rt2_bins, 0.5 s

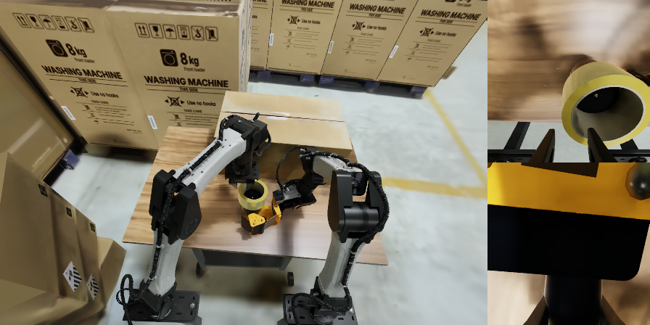R 340 -187 31, -9 23 -97, 95 32 -1, 36. L 330 10 163, -2 0 -100, 0 -100 0, 32. Camera -82 6 806, 62 0 -78, 3 -100 2

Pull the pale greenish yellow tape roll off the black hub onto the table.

0 128 126 128 126 127 126 255 127 129 119 127 127 128 166
